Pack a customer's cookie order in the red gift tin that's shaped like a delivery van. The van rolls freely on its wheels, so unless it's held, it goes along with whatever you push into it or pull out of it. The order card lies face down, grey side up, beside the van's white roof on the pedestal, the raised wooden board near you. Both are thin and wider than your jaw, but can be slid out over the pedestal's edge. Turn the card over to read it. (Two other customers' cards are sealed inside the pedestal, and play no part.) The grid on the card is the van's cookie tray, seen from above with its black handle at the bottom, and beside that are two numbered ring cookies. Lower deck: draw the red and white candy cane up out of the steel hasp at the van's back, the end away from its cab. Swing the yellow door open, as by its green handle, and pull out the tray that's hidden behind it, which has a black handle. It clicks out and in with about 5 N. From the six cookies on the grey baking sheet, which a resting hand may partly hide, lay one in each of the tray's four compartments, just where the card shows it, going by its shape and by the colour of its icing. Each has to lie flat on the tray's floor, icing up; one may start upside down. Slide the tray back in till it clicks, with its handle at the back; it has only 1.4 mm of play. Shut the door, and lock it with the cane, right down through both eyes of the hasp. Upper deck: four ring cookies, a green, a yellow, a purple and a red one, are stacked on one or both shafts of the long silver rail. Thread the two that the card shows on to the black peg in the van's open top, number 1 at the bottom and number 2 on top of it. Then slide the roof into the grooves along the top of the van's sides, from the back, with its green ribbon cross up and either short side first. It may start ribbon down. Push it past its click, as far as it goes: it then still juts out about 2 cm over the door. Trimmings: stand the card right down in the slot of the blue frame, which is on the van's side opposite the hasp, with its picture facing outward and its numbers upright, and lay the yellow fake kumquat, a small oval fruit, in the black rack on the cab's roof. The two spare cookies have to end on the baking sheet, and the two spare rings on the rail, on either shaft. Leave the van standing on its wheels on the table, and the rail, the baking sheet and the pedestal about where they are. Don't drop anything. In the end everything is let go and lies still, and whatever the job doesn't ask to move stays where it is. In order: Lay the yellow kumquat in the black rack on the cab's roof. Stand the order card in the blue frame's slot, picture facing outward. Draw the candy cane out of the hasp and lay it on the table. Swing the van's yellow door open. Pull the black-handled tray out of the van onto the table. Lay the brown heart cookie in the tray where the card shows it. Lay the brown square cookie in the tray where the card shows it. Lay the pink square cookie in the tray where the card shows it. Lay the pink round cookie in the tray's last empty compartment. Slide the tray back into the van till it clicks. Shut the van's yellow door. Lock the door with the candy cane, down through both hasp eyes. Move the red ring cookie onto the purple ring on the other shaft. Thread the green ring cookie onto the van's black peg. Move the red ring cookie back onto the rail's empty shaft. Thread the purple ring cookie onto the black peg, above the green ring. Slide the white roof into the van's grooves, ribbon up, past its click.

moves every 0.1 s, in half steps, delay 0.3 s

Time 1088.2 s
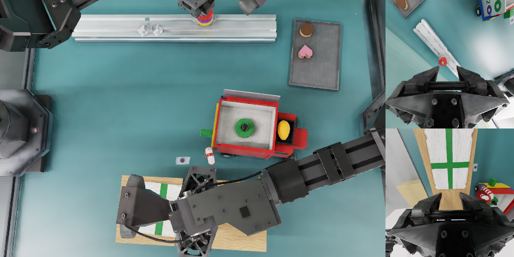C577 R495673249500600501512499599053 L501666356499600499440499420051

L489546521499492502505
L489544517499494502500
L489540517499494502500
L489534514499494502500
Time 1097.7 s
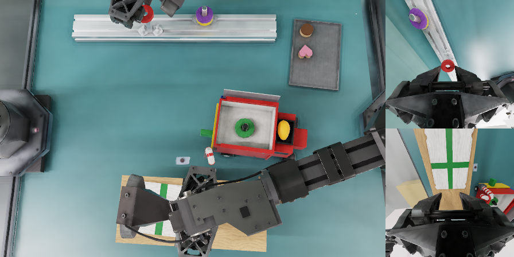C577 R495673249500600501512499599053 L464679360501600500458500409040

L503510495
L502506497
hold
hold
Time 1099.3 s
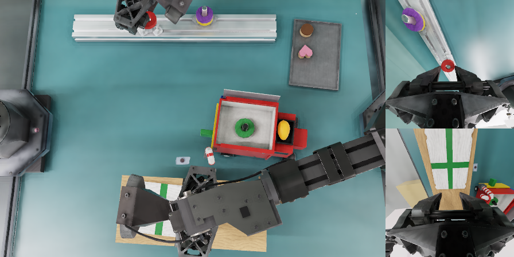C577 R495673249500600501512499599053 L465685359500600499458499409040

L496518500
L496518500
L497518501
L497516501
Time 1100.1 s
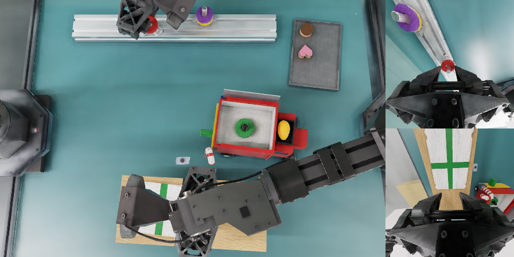C577 R495673249500600501512499599053 L465689359500600499458499409040

L496506500
L496502500
L497502501
L496502500
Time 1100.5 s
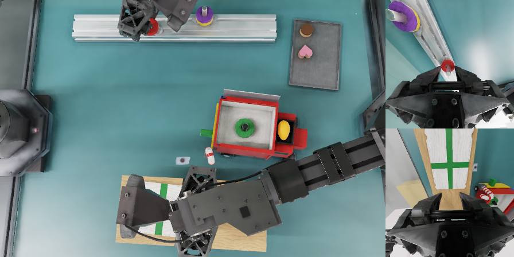C577 R495673249500600501512499599053 L465692359500600499458499409040

L496502500
hold
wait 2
L499500502501500498514
L499498502501500498508
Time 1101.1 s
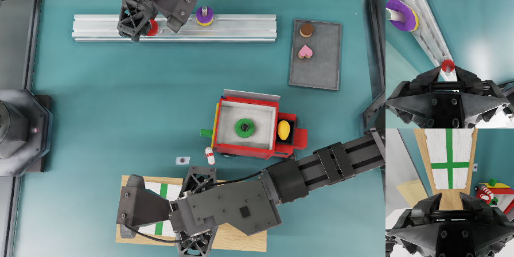C577 R495673249500600501512499599053 L465692359499600499458498409040

L502498501501500498506
L502496501
L502496501
hold
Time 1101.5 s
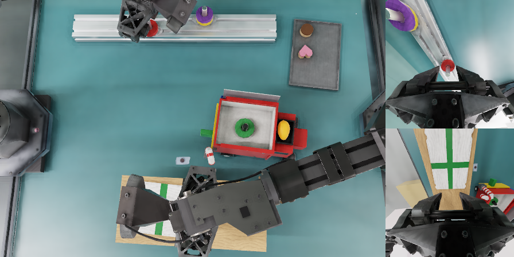C577 R495673249500600501512499599053 L465692359499600499458499409048

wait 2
L501474503
L499450502
L503432502
L506424506
L510426506
L515426507
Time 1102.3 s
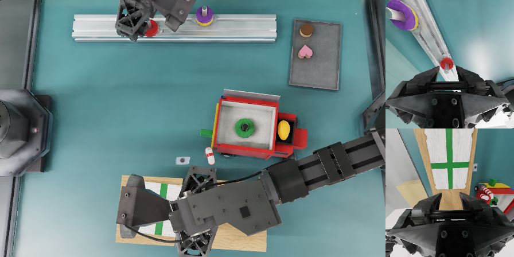C577 R495673249500600501512499599053 L464689358499600498458498409048

L543450511499502494500
L567472517496504491500
L570492514495506492500
L575508510494508491505
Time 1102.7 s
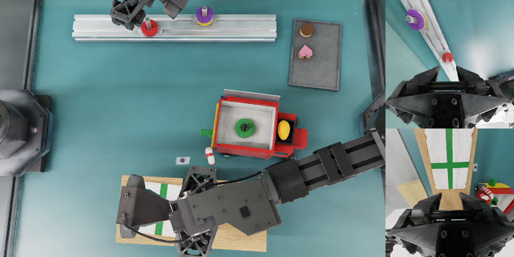C577 R495673249500600501512499599053 L466676359500600498458498409048

L583512510494508491505
L579512510494508491500
L580512508495508490500
L577510509495510490500
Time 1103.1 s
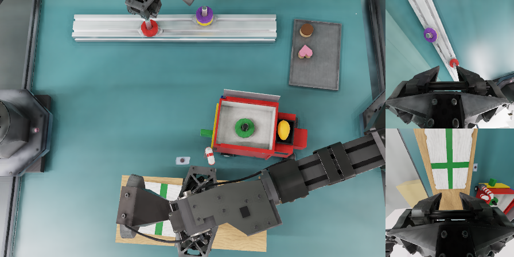C577 R495673249500600501512499599053 L478676362505600496456498410052

L573508508495508490500
L554508504496506491500
L540516500497504493500
L533520500499504494500
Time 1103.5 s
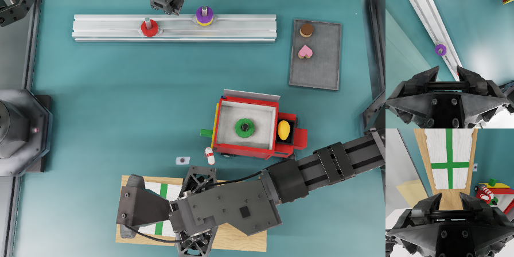C577 R495673249500600501512499599053 L490677364510599492452498412052

L529524499500504496500
L526520500500504496500
L523516498500504496500
L523514498
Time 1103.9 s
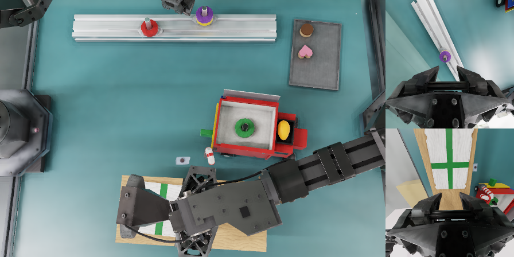C577 R495673249500600501512499599053 L494680365512599491451498413052

L521514497
L521514497498504496500
L520512498498504496500
L515506498
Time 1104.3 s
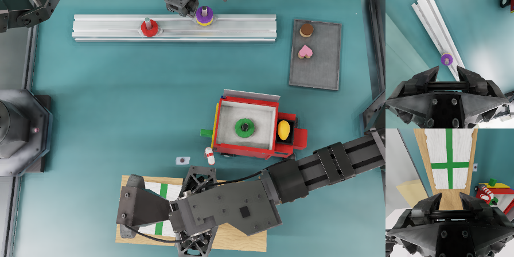C577 R495673249500600501512499599053 L496683365513599491451499413052

L511502498
L511500498
L511500498
L511500498
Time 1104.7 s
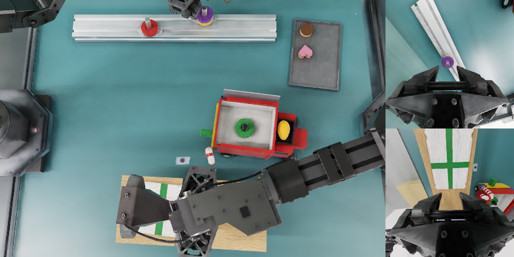C577 R495673249500600501512499599053 L497685365514599490450498413052

L508500498
L506498499
L502500497
hold
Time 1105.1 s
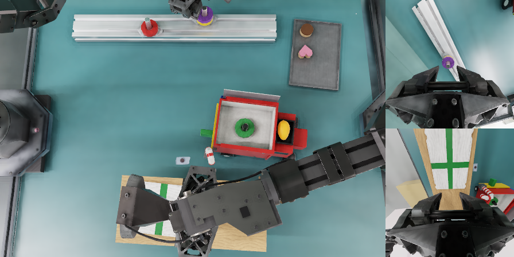C577 R495673249500600501512499599053 L498685365514598490449499414052

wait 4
L500508500
L499514497
L499520497
L498524496
L498524496
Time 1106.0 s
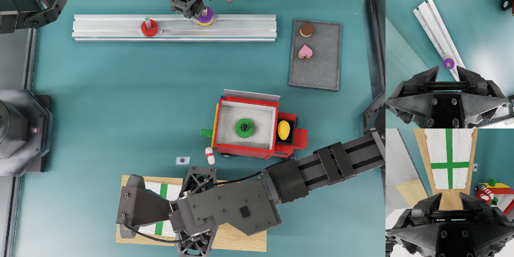C577 R495673249500600501512499599053 L499685365515598491449500414052

L496526495
L496522495
L495516497
L497510498
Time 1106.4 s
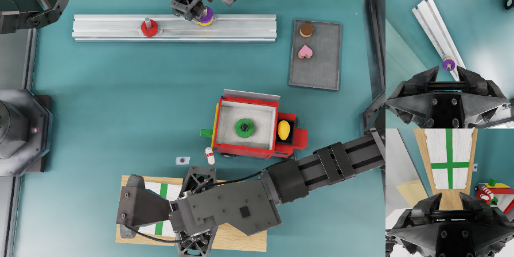C577 R495673249500600501512499599053 L499687365515598491449500414052

L497510498
L497510498
L495510497
L497504498
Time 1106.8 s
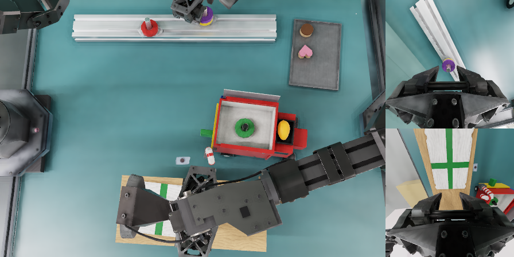C577 R495673249500600501512499599053 L499689365515598491449500414052

hold
hold
hold
L500502500500500500473
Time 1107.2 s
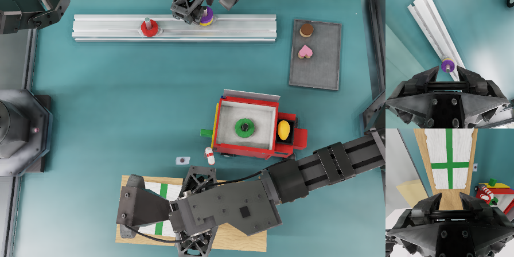C577 R495673249500600501512499599053 L499689365515598490449499414052

L500500500500500500473
L500502500500500500483
L500502500500500500487
L499502502500500500487
L499502502500500500487
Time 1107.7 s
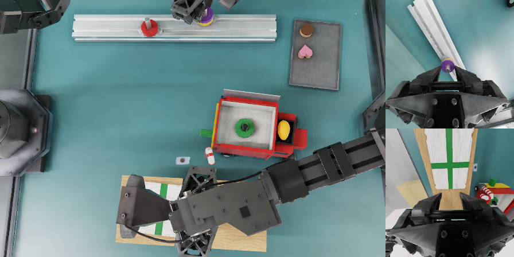C577 R495673249500600501512499599053 L499689365515598490449499414039

L499478502
L501454503
L503432502
L506416506
L506430506
L506446506505498496490
L505432503506500494490
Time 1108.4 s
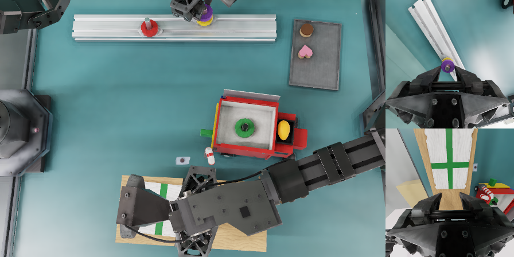C577 R495673249500600501512499599053 L498685364513599489448497414039

L507408500506500494490
L513388475504512493490
L519382451504524493490
L526394433504532493490
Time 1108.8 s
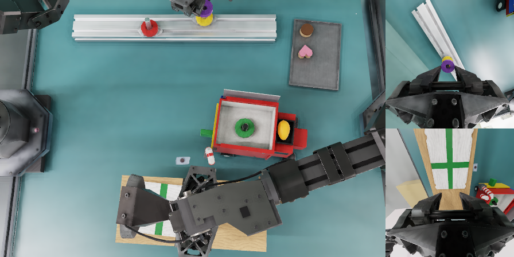C577 R495673249500600501512499599053 L498680364512599488448496415039

L527408425504534493490
L523422430502530494490
L522434429502528494490
L523444427502526494490
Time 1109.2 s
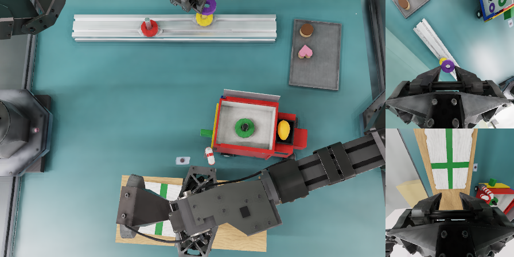C577 R495673249500600501512499599053 L500668356509599487437496423039

L524452421504526493490
L519456444503516492490
L518462442503516492490
L515466439502518494490
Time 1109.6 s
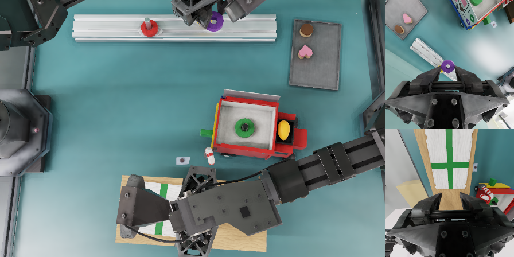C577 R495673249500600501512499599053 L504663341506599484423494436039

L518466426502522494490
L513470442503516495490
L514470438502518494490
L515470436502520494490
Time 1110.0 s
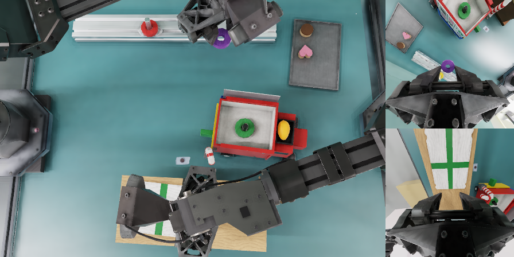C577 R495673249500600501512499599053 L507662333506599484418495443039

L517472425502522494490
L513472442502516494490
L517478440502518494490
L520480439501522491490
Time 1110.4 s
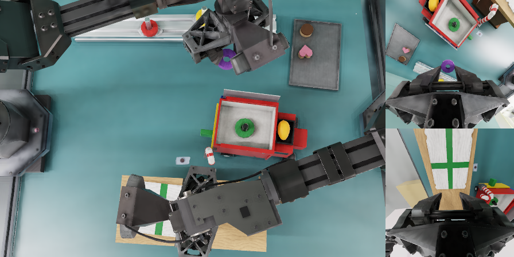C577 R495673249500600501512499599053 L510662321504599483412495453039

L521486433500526493490
L523502420502532494490
L522514424500532496490
L519516436499528497490
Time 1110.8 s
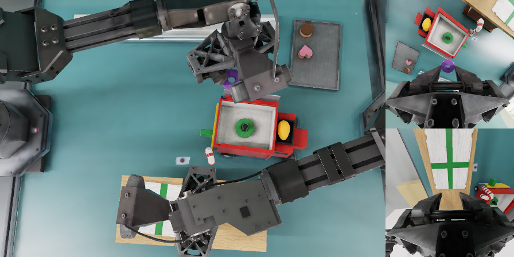C577 R495673249500600501512499599053 L513661309503598483406497466039

L519520460499518497490
L518520476500512496490
L517520487500508496490
L515516488500506496490
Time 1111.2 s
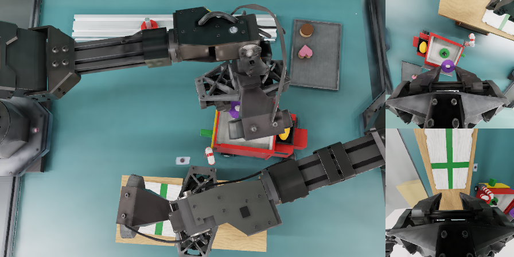C577 R495673249500600501512499599053 L515665296500598482402497483039

L514512490499504497490
L512506489499506497490
L511506490
L513502491
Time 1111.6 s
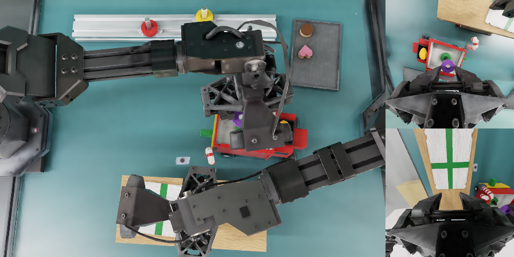C577 R495673249500600501512499599053 L517670294500598482401498487039

L511502490500504496490
L511500490
L509496494
L507494497
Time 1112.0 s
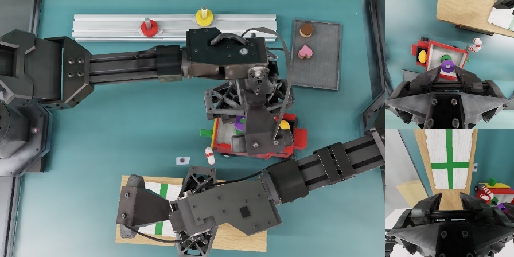C577 R495673249500600501512499599053 L518672293500598482401498489039

L506490499
L506490499
L506490499
L506490499
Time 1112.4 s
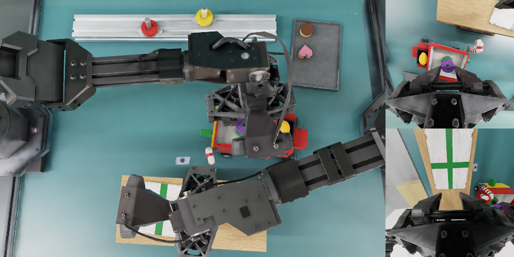C577 R495673249500600501512499599053 L519673293500598482401498490039

L503490499
L501494498
L500496500
L500496500
L500496500
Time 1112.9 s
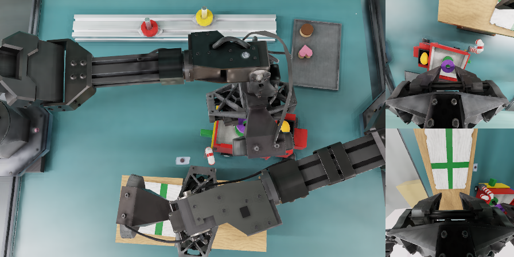C577 R495673249500600501512499599053 L520672292501598483401499490039

L500496500
L500496500
L500496500
L500496500
L500496500
L500496500
L500496500
L500496500
hold
L500504500
L502508501
L500516500
L500518500
L498516499
L497512501
L497510501
L497508501
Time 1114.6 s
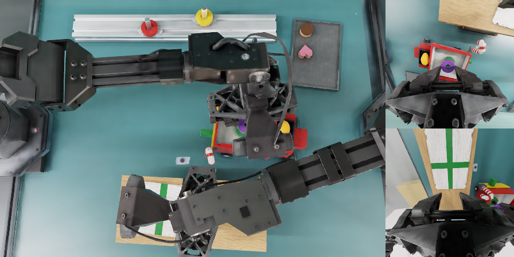C577 R495673249500600501512499599053 L520673293502598483401501490039

L497508501
L496510500
L497508501
L498506499
L498506499
L499506502
